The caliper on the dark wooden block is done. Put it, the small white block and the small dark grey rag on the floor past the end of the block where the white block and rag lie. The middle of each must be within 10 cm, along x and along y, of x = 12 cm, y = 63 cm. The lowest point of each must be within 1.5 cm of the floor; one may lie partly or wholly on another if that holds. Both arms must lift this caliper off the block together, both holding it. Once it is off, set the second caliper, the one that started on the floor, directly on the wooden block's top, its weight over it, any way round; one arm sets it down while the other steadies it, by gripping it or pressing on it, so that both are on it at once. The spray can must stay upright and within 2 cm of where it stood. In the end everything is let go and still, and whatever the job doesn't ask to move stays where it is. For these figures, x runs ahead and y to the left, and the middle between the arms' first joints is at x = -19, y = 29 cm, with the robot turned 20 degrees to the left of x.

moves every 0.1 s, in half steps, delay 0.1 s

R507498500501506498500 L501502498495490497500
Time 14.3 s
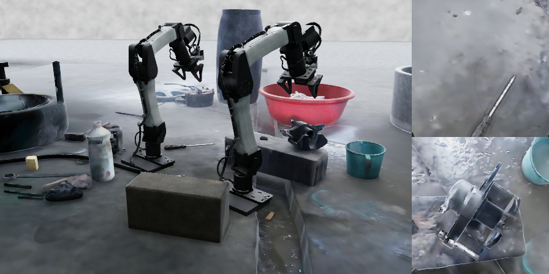C518 R587562564534587535572500431094 L488564659532588534575498433094

R513496501503510495500 L500502496493482493500
R517502499505518496495 L519508484485478490500
R518508497508526495495 L541512471478478486500
R511520493507530497489 L564518457473484486500
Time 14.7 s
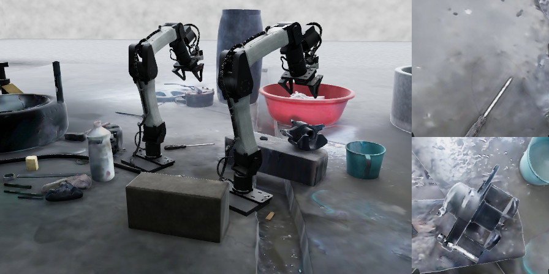C518 R588563564535587534570500428091 L489564658533588533579494438094

R504524490508532495492 L572522453471486487500
R497526489508532495488 L576524450469486485500
R496526491506532494491 L577524449470486484500
R497526489505530496488 L580520446468486483500
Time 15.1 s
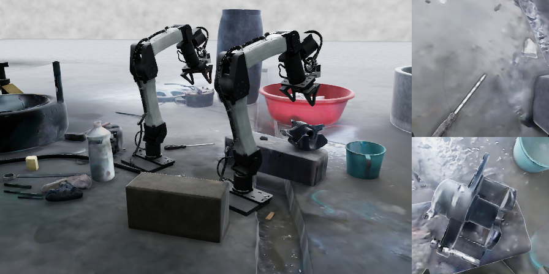C518 R588569563538588530559502420076 L500567651536590524580483443094

R498528492505528496492 L585518447469488481500
R499526490505528496490 L587518448468488480500
R498524492505526496494 L587518448467488482500
R500520493505522496492 L585518447467488482500
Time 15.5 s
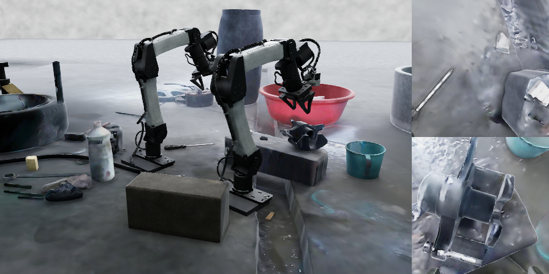C518 R586576561540588525550502413062 L512570643541590514581471449094

R500518493505522496494 L586516445467488482500
R500516493503520495493 L587516443467488482500
R499514494503518495495 L587514443467490482500
R499512494503516495494 L590516443467490482500
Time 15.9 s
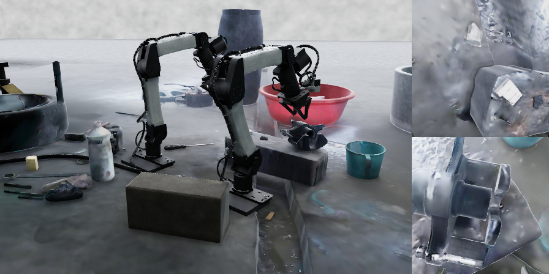C518 R585581560541589521542503409052 L524573635547588503580459457094

R499510494503516495500 L588516442467490482500
R499510494503514495495 L589514440466490483500
R499508494503512495500 L588512442466490483500
R501506494503512495500 L590512443466490483500
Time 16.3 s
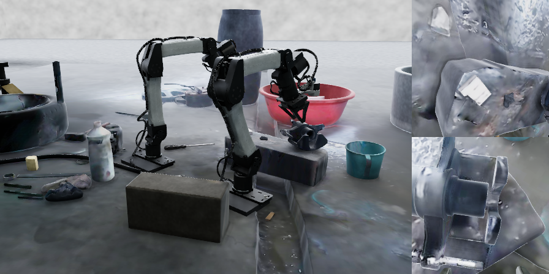C518 R585584559541589519537503407046 L536576627552585493579449466094

R501506494502512497500 L589514440466492483500
R500504496500510496500 L589512440464492482495
R499504494500510496500 L588510437464492482495
R498504496500510496494 L587510439464492482500
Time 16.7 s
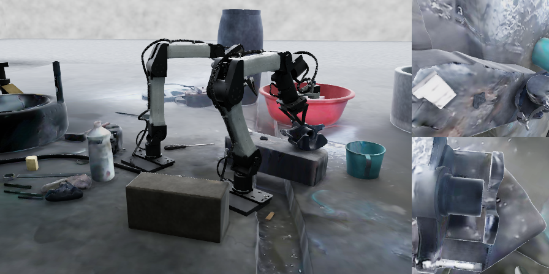C518 R584586559542589518533503406045 L548580619558580484577440478091

R499504494500510496494 L588508437465492481500
R500504496503508495495 L588510437464492482500
R501502494503508495500 L588508437464494482500
R501502494501508494500 L586508438466494483500
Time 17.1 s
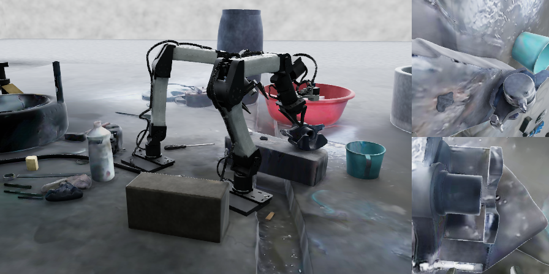C518 R584587559542589516531503405038 L560583611564573476573433490090

R501500494501510494500 L584512437467496484500
R501502494500510496500 L574514438470496488500
R500502496500508496500 L567518441471498489500
R500502496500508496500 L556518448475500491500
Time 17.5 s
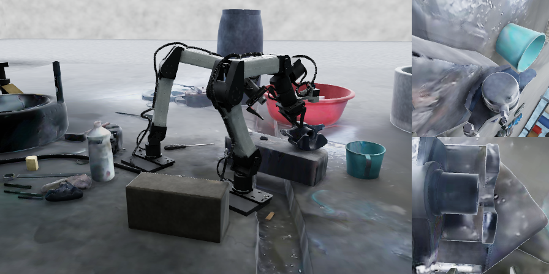C518 R584588558542589515528503404038 L571586603568566469570429502090

R500502496500508496500 L548516452478500493500
R499502494500508496495 L540514459481500493500
R499504494500506496495 L536510461483502494500
R499502494500504496500 L529508464484502495500
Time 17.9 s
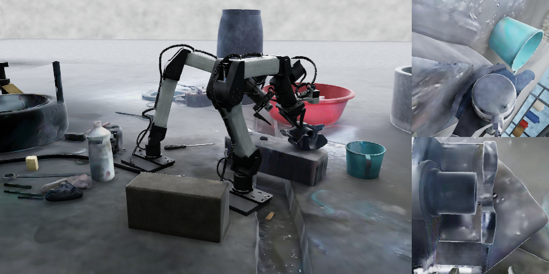C518 R584590558542590514526503404034 L577590598570562465569428509090

R500498496 L527508467486504496500
R502494497500504496500 L523506470489504495500
R502494497500504496500 L522504472489504495500
R500494496 L521502473490504496500
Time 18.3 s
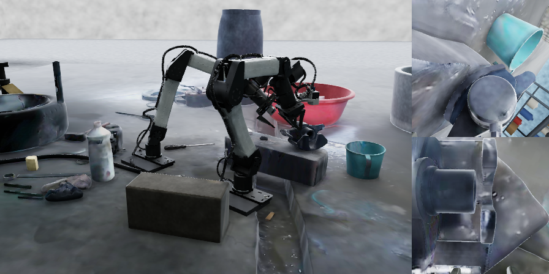C518 R583590558542590514526503403033 L580592596571560463568428513090

R500494496 L520502472490504496500
R499494497 L520502472490504496500
L520500472492504495500
L516498475493504496500
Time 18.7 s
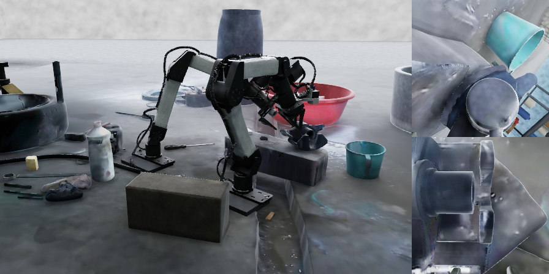C518 R583590558544589514525503403033 L582593594571560462568428515090

L512500477495506497500
L510500480495506497500
L509498482495506497500
L509498482495506497500
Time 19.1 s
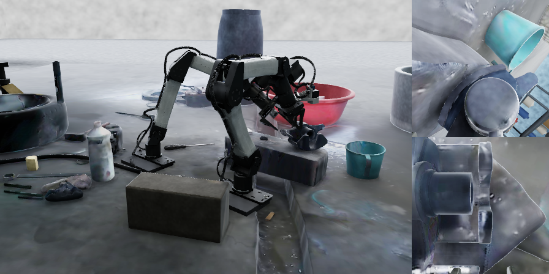C518 R584589557544589513524503403033 L582594594571559461568428515090

L509498482495506497500
L509498482495504497500
L507496485
L505494489
L503494495
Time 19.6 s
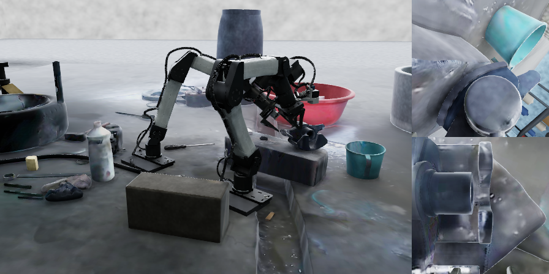C518 R584589557544589513524503403033 L583594592571558459568428515090

L503496499
hold
hold
hold
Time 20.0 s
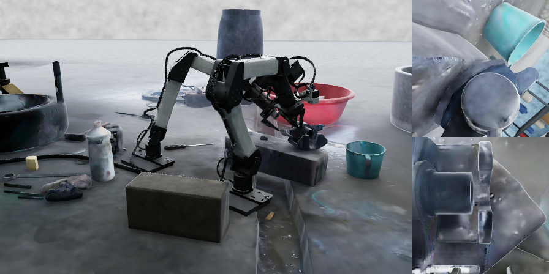C518 R583589557544589513524503403033 L583593591571557459567428516090

R510496511505496496500 L501500503501498503500
R518492521510494492500 L501504503
R523508519507496493500 L519502493
R529524513505498496500 L534496483501498498500
R526536507 L539500479
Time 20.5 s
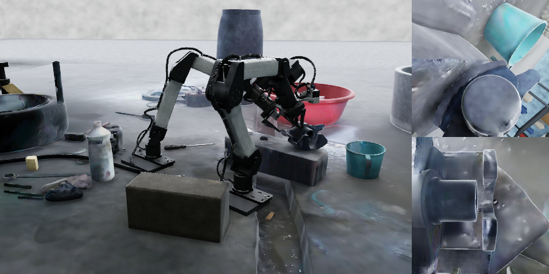C518 R585590559546587515525504403033 L585594590571557458567428516090

R525538506501500503500 L532508482
R522536507 L527512491503496499500
R520532510 L527510498
R516530508501496503500 L523506500504496498500
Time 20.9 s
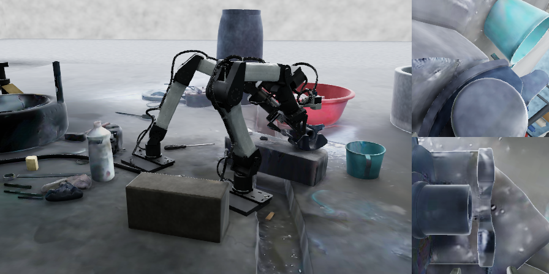C518 R587596558546587514523503403033 L589597586569557456568429515090

R515526510 L522502502504496498500
R515522510 L520498503504496498500
R515520510 L520498503504496498500
R514520508501498506500 L517502503504496498500
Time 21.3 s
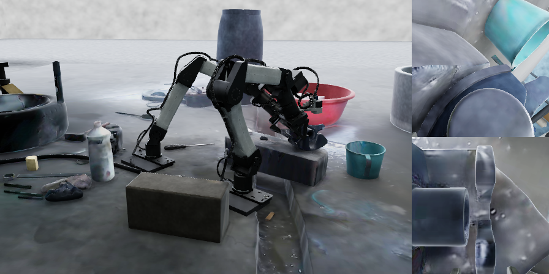C518 R589599559547587514524502403033 L592598585569557456569429515090

R511520509501498506500 L517504503504494498500
R507522507500498507500 L515504502506496499500
R503522502500498507500 L515502502506496499500
R503518502500498507489 L513498506504496498483
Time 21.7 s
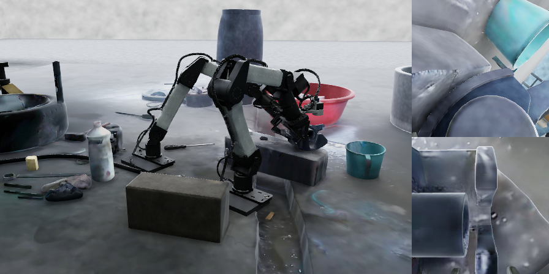C518 R590601559546588513524502403033 L593600584569558456569429515090

R505514503501498506489 L507498507504494498483
R504512505501498506484 L506496509504494498481
R504512505501498506489 L506498509506494499489
R504512505501498506490 L502502508504496500487
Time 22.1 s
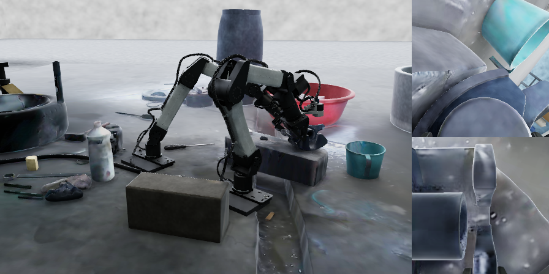C518 R590602559546588513523502403016 L594599583570556456568428515066

R504512505501496506494 L500506507503496502491
R504512505501498506487 L501506506503496502460
R504512505500498504487 L501506506503498502460
R506492506500498504487 L500484504503498502460
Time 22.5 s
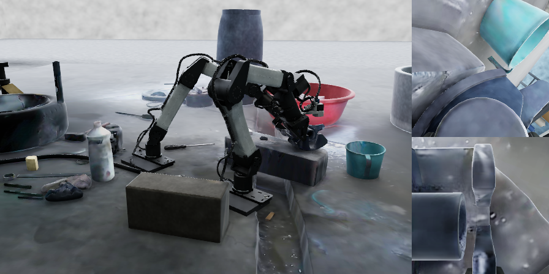C518 R590602559546588513523502403014 L594599583570556456567428515064

R506472506 L501464503
R505448508 L500440500
R503424511 L498416499
R501426510 L497418501
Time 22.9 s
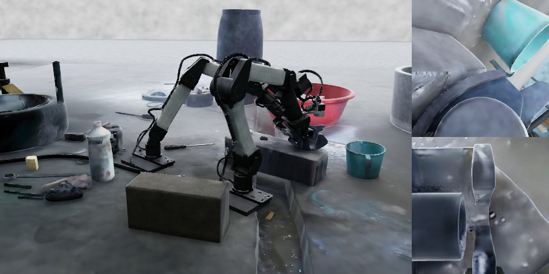C518 R590601559541590511523501403014 L595599584568560458571431516064

R507430507505498492490 L501418498501502487490
R516432508508500484490 L510418499501504479490
R520432510510498480490 L513418501502504478490
R520432510510498480490 L513418501503504476490
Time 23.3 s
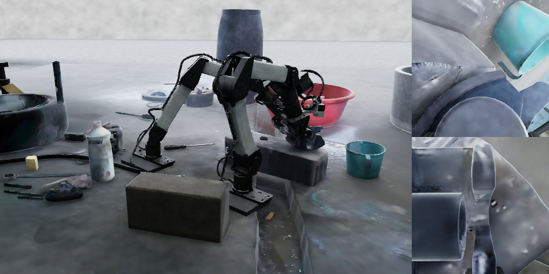C518 R588601559535593510523501403014 L593599583564565459575436517064

R521432511508498479490 L516418501501504475490
R524434510508498479490 L518420502501504475490
R528436512509498478490 L520422503502502473490
R528442515510498476490 L520426505504502472490
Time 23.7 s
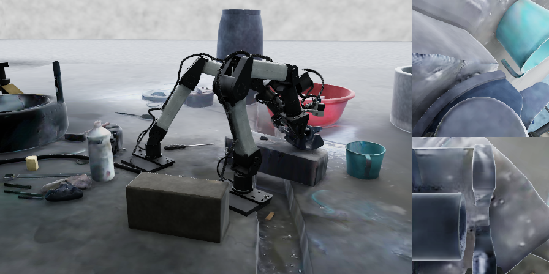C518 R587599558534594508522500403014 L592598583563565458576437517064

R525454516511498479490 L517438506504502474490
R518464516511498483490 L511450505504502479490
R517472515510498487490 L508458503503502483490
R514482516508498491490 L507470500504502486490
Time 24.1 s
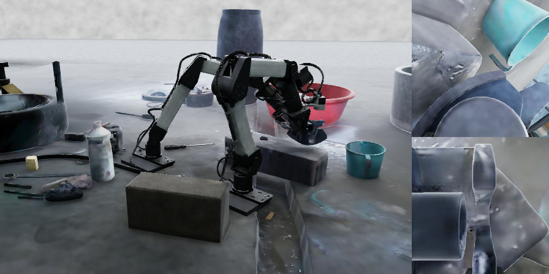C518 R589594558540591509523500403014 L594592583567562458572433517064

R512490515509498494490 L506480499502504489490
R509496512507500497490 L504488498501504491490
R507500511506500499490 L502492497500504496490
R505502510 L500494496500504496490
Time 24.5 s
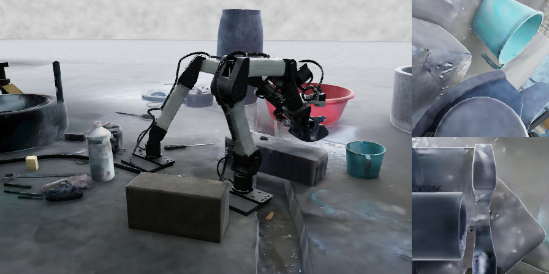C518 R590592558543590511524500403014 L595590583569560459570430516064

R504502509 L499496494
R502504508 L499496494
R500504507 L496498495
R499504506 L496500495
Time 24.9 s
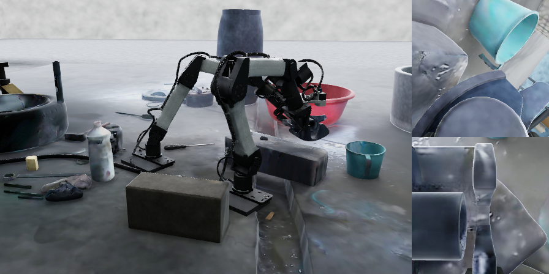C518 R590592559544589512524501403014 L595589584570559460568429515064

R499504506 L494500494
R500504504 L494502494
R500504500502506501490 L496498495
R501504498502512501490 L498494496497504498490
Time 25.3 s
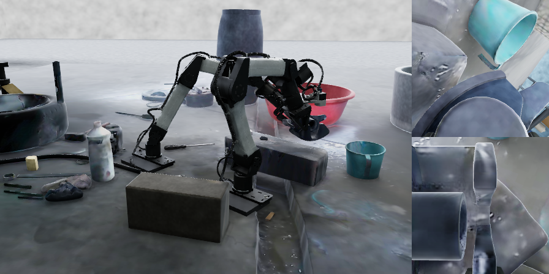C518 R590592559544589512524501403014 L595589584571558460568428515064

R494504513502510501490 L487494513497502498490
R487504529503510499490 L478494528497500498490
R477504549502504501490 L461496544496496500490
R471504562502500501490 L455498554494494501490
